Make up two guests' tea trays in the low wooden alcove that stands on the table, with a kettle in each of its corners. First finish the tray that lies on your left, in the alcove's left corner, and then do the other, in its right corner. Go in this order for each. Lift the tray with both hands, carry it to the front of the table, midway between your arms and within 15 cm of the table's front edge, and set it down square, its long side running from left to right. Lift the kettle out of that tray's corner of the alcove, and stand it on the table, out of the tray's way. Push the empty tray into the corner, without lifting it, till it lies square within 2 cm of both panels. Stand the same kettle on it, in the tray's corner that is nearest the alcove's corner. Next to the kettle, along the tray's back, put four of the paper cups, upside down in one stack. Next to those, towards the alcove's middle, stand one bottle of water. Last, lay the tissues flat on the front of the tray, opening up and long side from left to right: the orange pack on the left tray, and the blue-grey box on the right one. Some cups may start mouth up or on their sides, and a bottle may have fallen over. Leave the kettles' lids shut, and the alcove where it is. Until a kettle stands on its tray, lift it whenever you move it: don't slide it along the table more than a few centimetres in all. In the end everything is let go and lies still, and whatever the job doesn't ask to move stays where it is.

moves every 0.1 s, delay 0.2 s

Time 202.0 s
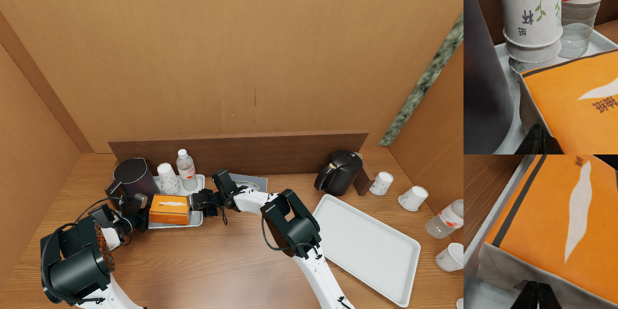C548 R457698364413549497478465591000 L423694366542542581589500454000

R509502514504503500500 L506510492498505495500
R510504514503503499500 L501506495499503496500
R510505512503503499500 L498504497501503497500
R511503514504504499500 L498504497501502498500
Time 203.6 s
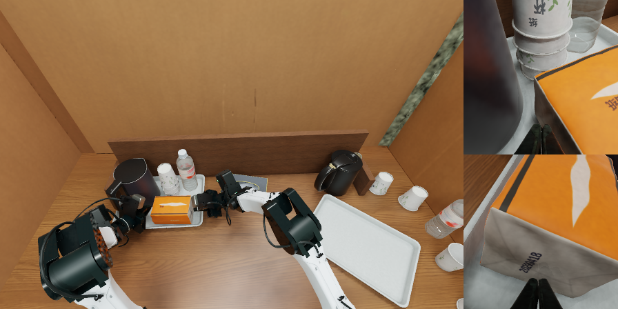C548 R461701365413550499480467592000 L420695366542542580589501454000

R504483512506502502500 L501506494499502497500
R503484511506502502500 L501504496
R501485508505501501500 L502501498
R499487505504501501500
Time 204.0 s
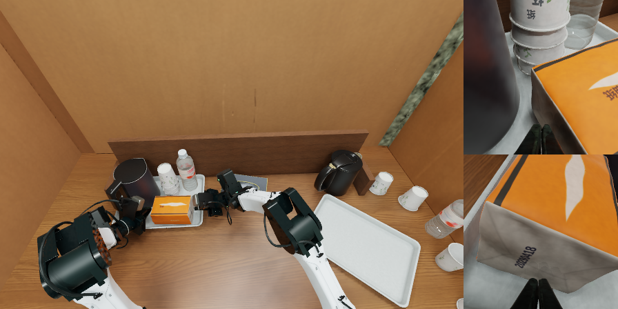C548 R462701367413549501481465592000 L420696365544542580588499452000

R499492503
R500497502
hold
hold
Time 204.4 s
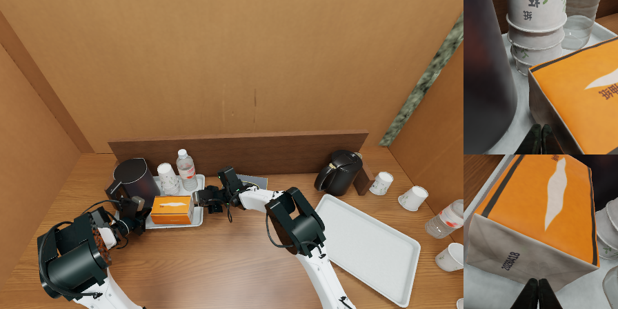C548 R462697368412548503482461590000 L420696365545541579588499452000

hold
R509485500 L496487496501499501500
R518469500 L492474492502499502500
R525460499 L488462490505499504500
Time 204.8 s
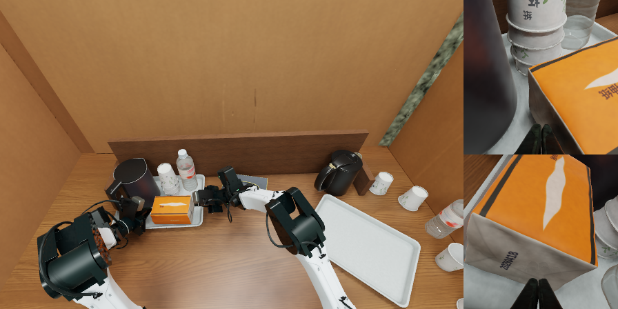C548 R462697368413549503482461590000 L420696364545542579588498452000

R526457498502501502500 L487452492508501506500
R528472492499503502500 L493456493507502506500
R530488487496505501500 L497461494507502506500
R529500487493507501540 L514472495504502505500
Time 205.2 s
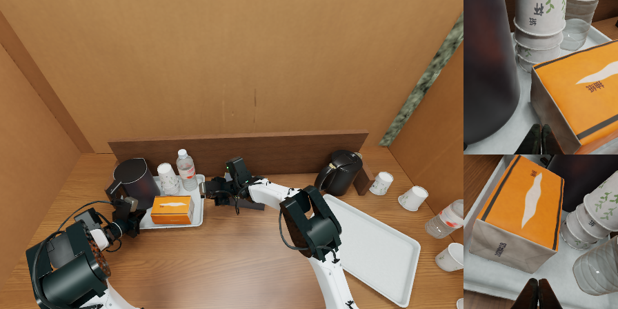C548 R471684369413549508485459590000 L417690359544543579588495454000

R528502488492509501540 L528481495501503504500
R522502490492509501529 L532491494498502502500
R525501490491512500506 L537496496495501502500
R530502489490515500500 L537496497494500503500
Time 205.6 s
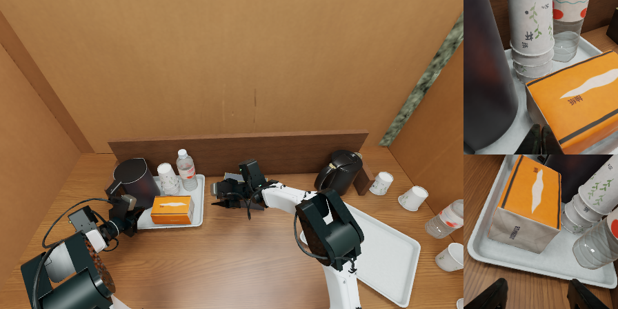C548 R482682365413548514493461592042 L422682357545542578587499450000

R537503488489518500500 L539494499494500504540
R540504489488519500500 L538494499495499505540
R540505489488520500500 L537496499494498505527
R540506489488520501500 L536496500494497505506
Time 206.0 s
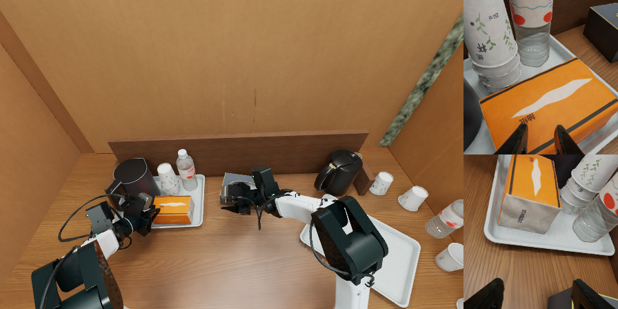C548 R491681361415548523506466594045 L434681356547547575585499447028

R540507488488520501500 L535496501494497505500
R541508489487520501500 L534497500494496505500
R541509488487520500500 L534495502495496504500
R540510487487520500500 L533492504497496505500
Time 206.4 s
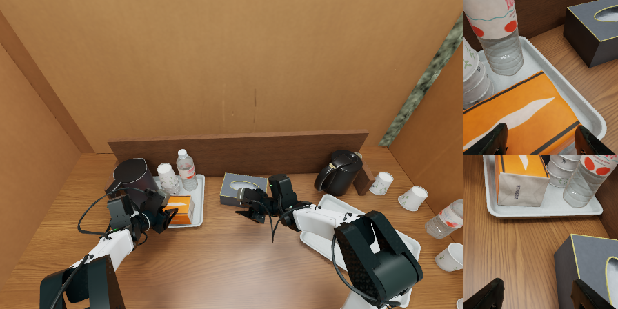C548 R507681356422551536527476593045 L449680357548553570582500443044

R527509491489514500500 L520493504498495504500
R527510491489514500500 L519487508500495504500
R531511489489516500500 L523480512502495504500
R525511490490513500500 L520478512504496503500
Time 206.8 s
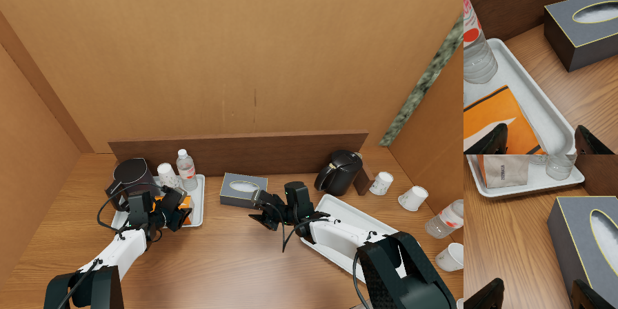C548 R517680352428553545542482589045 L459680357547558567582500443044

R527509491490514501500 L521482511502496503500
R532511489489515501500 L526489509500496503500
R540511485488518501500 L535494509498497504500
R540509486488519501500 L536502509495496504500
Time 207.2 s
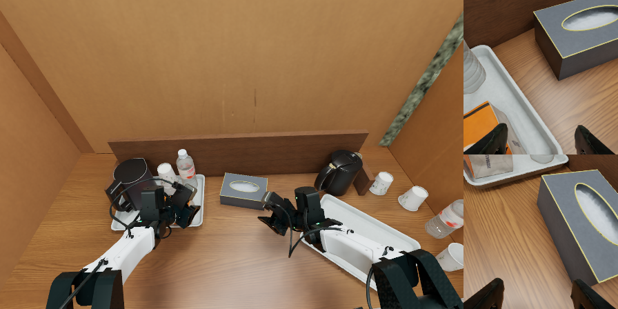C548 R528681349435556551555488582045 L469678358546560565581501441044

R540509486488519501500 L534503509495495504500
R540510486488519501500 L534498510497495504500
R540511486489519501500 L535493511499495503500
R539510486489519501500 L536491511500495503500
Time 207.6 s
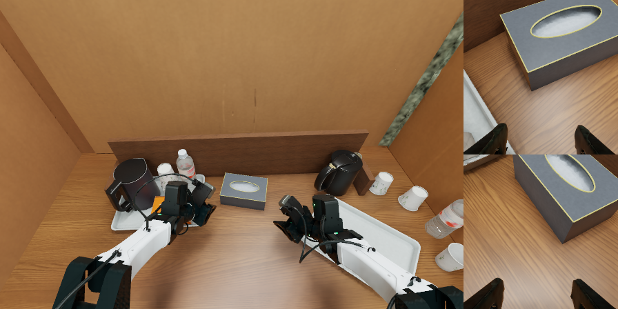C548 R542681344446561558571495570045 L482680359546566560579500439044

R539510485489519501500 L536493510500495503500
R539510485489519501500 L536493510500495503500
R540508486489518501500 L536493510500495502500
R539507487490518501500 L536492510501495502500
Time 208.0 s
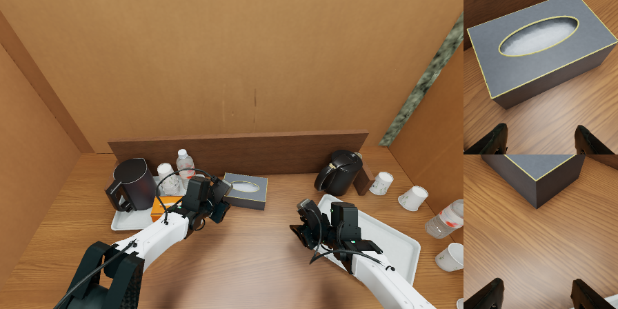C548 R555682339459566563584500554045 L496680360545569557578500438044

R540502490492517501500 L537492510501495502500
R540496493494517500500 L538492509501495502500
R541494494494517500500 L538492509501495501500
R542489496495516499500 L538492509502496501500
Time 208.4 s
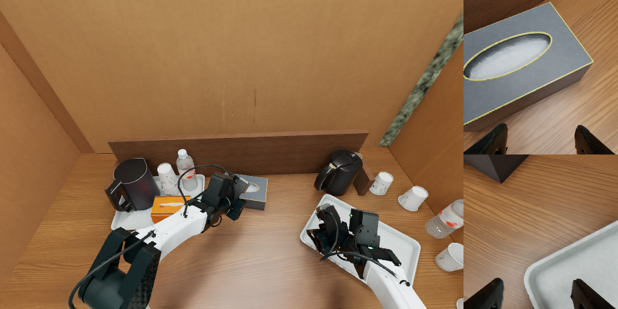C548 R569684333472572563593506535045 L509680361544571555578500437044

R543492496494516499500 L538493509502496501500
R543496494493515499500 L538493508502496501500
R528499497494510499500 L526493506502496501500
R528503496492510500500 L526493506502495500500
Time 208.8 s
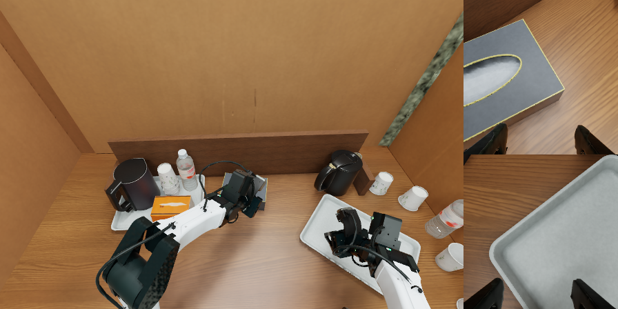C548 R583682329485576563599508514045 L522680363544573553577500436044

R532506493490512502500 L530493507502496500500
R527504495492509501500 L525493506503496500500
R529501495493510500500 L528494504502497500500
R534499493493512500500 L531494505502496501500
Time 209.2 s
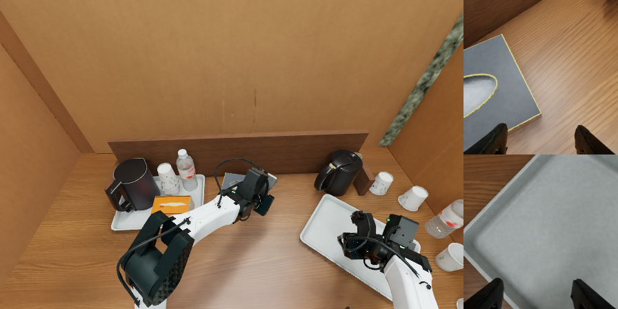C548 R591684326491581558600509502045 L530680364544573553577500436044

R542499491492515500500 L540494505503497500500
R544500490492516501500 L542496503503497500500
R544500489491516501500 L541497503503497500500
R544501488491517501500 L541497503503496500500
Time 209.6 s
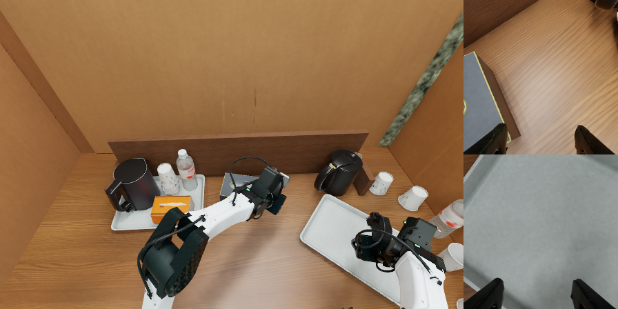C548 R603684322501585553598509483045 L542681364544574551576500435044

R544501488491517500500 L540497502503496499500
R544501488491517501500 L541498501503496499500
R545502487491518501500 L540499499503496499500
R545503487491519501500 L541501498503496499500
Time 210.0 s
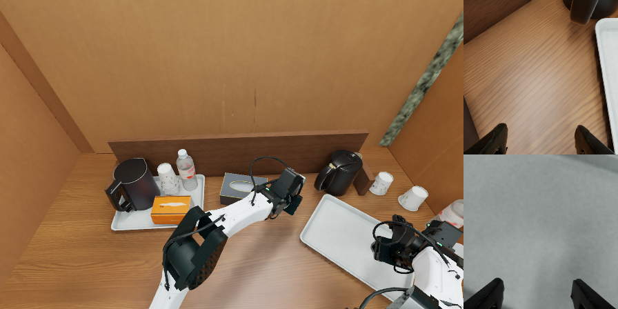C548 R617684317510589545594507466045 L555682364544574551576500435044

R545504486490519502500 L540503496503496499500
R545504486490520502500 L540504495504496499500
R545506486492517502500 L537506495504496499500
R542507486493514502500 L534507495504496499500
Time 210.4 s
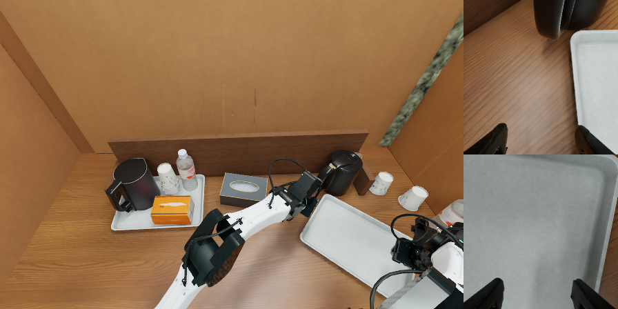C548 R631685312518592534585503448045 L569685363545574551575499434044

R530506491495510502500 L523503497503495499500
R524510495497506501500 L516505501503495499500
R522513498498504501500 L513505505504495499500
R520512500498502501500 L510505505504496499500
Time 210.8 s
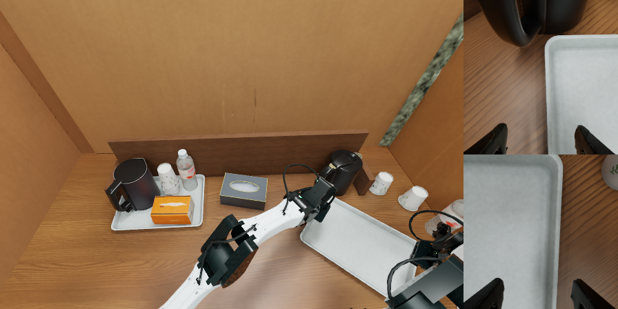C548 R640686308521594528579500439045 L577689361545573551575499434044

R512514501 L506507502503496499500
R507513502 L505505501503497499500
R503515500 L504504500503497499500
R498520498498500504500 L502509498503497500500
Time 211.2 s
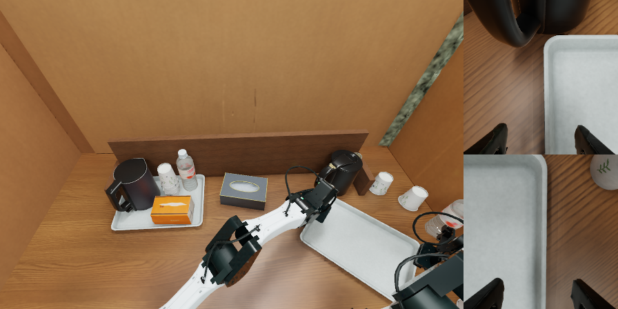C548 R645688308523593528578499437045 L579691363546572552576499435044

R495523496497500505500 L501512497502497501500
R494524496497500505500 L499514496501497502500
R494524496497500505500 L500512497502497502500
R494523497497500505500 L500513497502497502500
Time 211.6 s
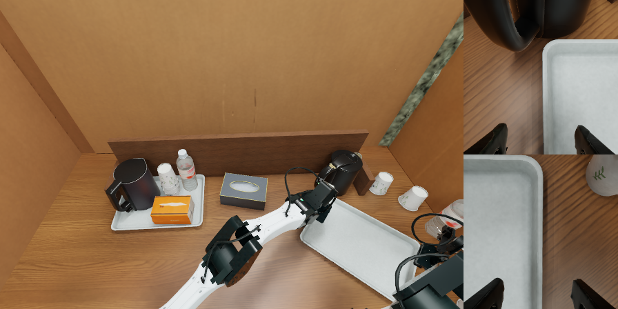C548 R645690308524593528577499437045 L579693363546572552576498435044

R495520497497500505500 L500512497502497502500
R496517497497500505500 L500510497502497502500
R497516498497500505500 L500508497502497502500
R497515498497500505500 L500507497502497502500
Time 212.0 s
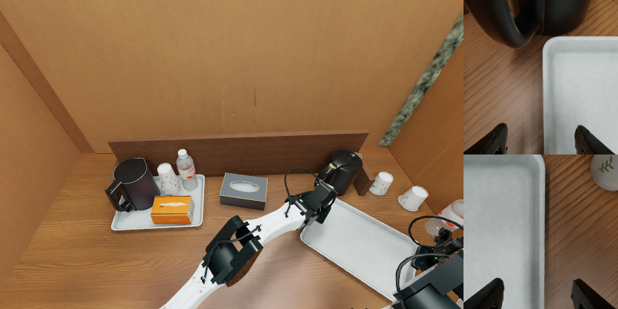C548 R644692307524593528577499437045 L579694363546572552576498435044

R497515498497500504500 L500507497502497501500
R497514498497500504500 L500506497501497501500
R498511498498500503500 L500505497
R498506499
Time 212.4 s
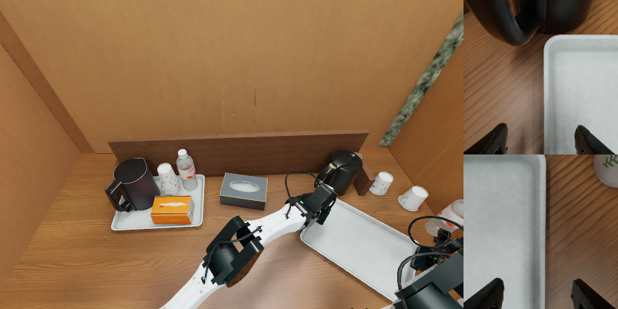C548 R644694307522594526577500437045 L579696362545571554577500436044

R499503500
hold
hold
hold
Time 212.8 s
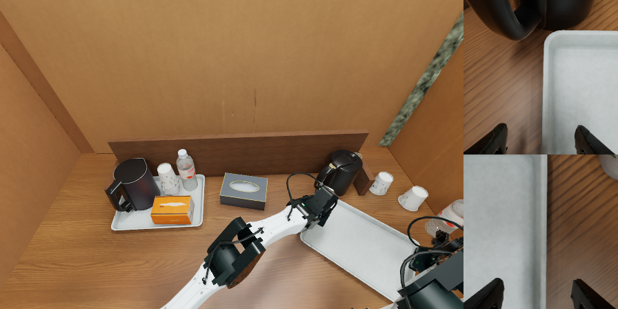C548 R643695307520595525577500437045 L579696362544571555578500438044

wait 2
R497511499499500502500 L498514499499501501500
R495523497499500503500 L497529498498501503500
R493526496498500504500 L496536497498501504500
R493525497498500503500 L496536498498501503500
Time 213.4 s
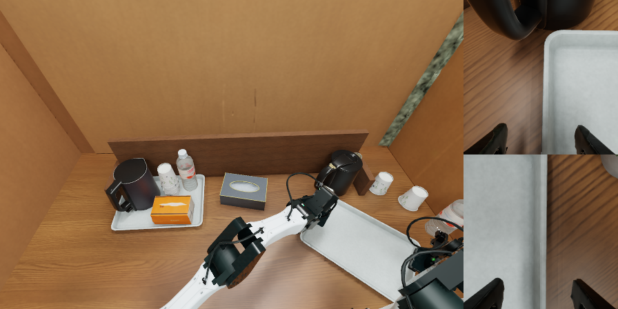C548 R643699307520595525577501437045 L579698362543571555578500438044

R497522499 L498530498
R498520499 L499522499
R497518498 L500518500
R502504501501500499500 L501507500500501500500
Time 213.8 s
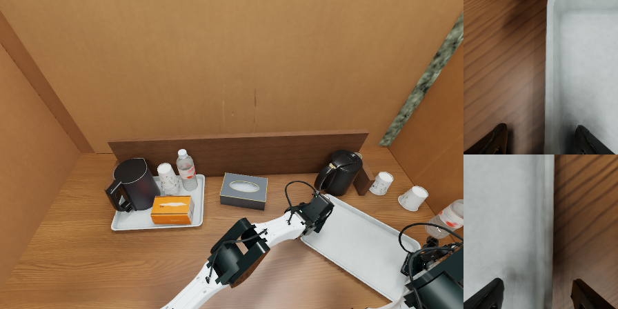C548 R642707306518595524577501437045 L578708362542572554578501438044

R506494504502500498500 L502496501501501499500
R504494503 L501496501
R504495502 L501497501
R504495502501500499463 L501497501500501500462
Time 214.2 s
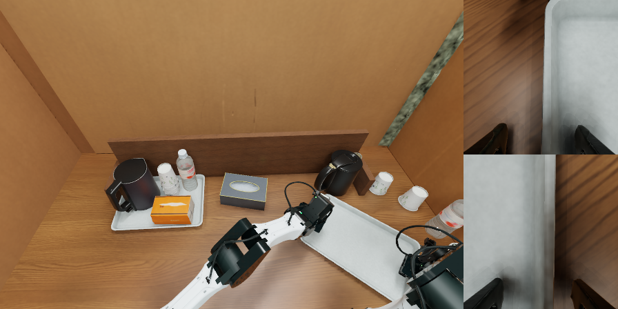C548 R642708306519595524577501437045 L579708362543572555578500438044

R504495503501500499463 L501497501500501500462
R504495502501500499483 L500497502501500500484
R505495501500500498493 L498497503502501501493
R505495501500500498493 L498497504502501502493
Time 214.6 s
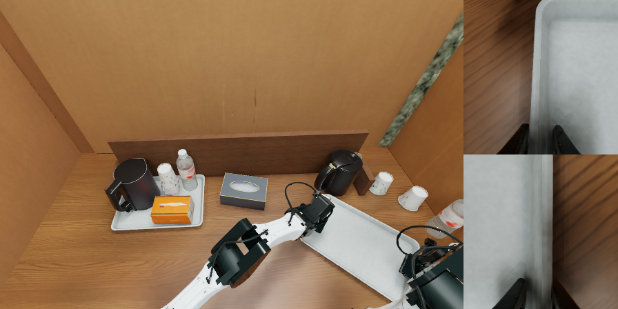C548 R642708306518595526577503436015 L580708361545571554578498438015

R505495502500499498493 L498497503502501502493
R508477503501499496490 L501474504503501500490
R512459505502500494490 L504452505504501498490
R512446505502499493490 L504439503505501498490
R514438506504498491490 L504428503507500497490
